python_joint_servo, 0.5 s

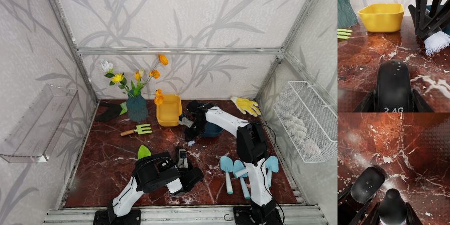R joints 34 126 104 -61 -14 -10, 374 -39 77, -1 27 -96, 65 -73 -22, 35. L joints -67 124 44 38 -63 -39, 286 13 22, 95 3 -31, 4 -100 0, 51. Camera -155 98 900, 66 -3 -75, -2 -100 1
right.servo_j([0.585, 2.198, 1.821, -1.060, -0.249, -0.172])
right.gripper.move(0.035)
left.servo_j([-1.171, 2.161, 0.762, 0.658, -1.093, -0.678])
left.gripper.move(0.051)

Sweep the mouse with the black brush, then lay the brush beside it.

right.servo_j([0.646, 2.347, 1.904, -1.407, -0.025, 0.067])
right.gripper.move(0.000)
left.gripper.move(0.010)
